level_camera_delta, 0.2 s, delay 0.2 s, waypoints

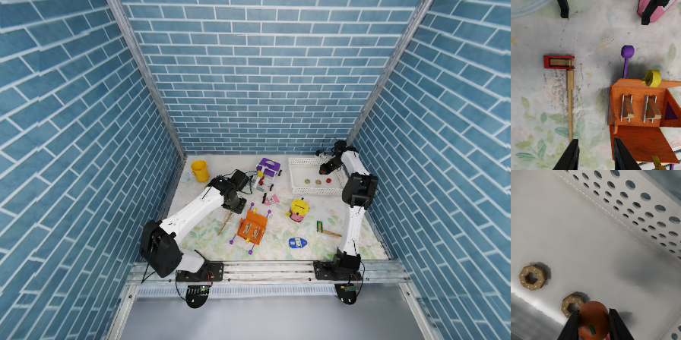R 429 789 671, -20 94 29, 83 1 56, 29. L -80 707 374, 9 97 23, 92 1 -39, 33. Camera 864, 1 76 65, 100 -1 0

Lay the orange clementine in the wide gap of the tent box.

R460458465503502501494 L455524522497506502501
